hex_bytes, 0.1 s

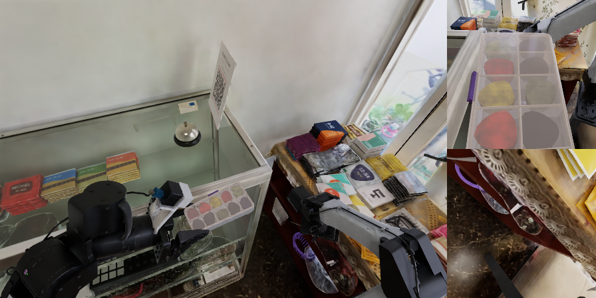R 356 789 339, 48 87 13, 82 -39 -41, 76. L -52 435 211, 85 37 38, 41 -1 -91, 59. Camera 862, 0 73 69, 100 0 0

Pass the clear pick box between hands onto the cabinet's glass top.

82D8008467B688277744B8437A57CA82A7F67F0D03
